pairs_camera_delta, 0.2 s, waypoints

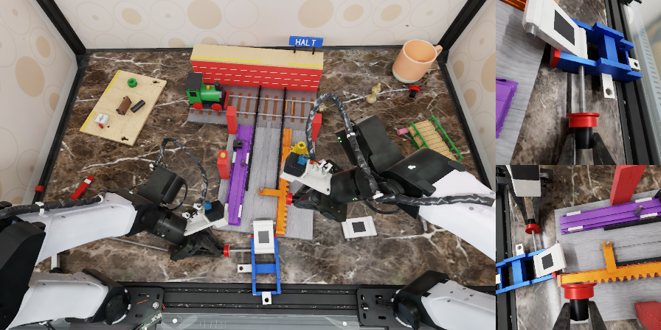R 108 70 600, -60 30 74, 24 -81 53, 16. L -73 190 665, 75 52 41, 0 61 -79, 16. Camera 702, -3 -43 -90

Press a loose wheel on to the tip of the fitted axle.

R: position x=+1 y=+71 z=+21 rotation rx=-1.6 ry=-3.8 rz=-5.8 grip=-16 | L: position x=+0 y=+1 z=+0 rotation rx=+0.1 ry=+0.2 rz=-0.5 grip=-15
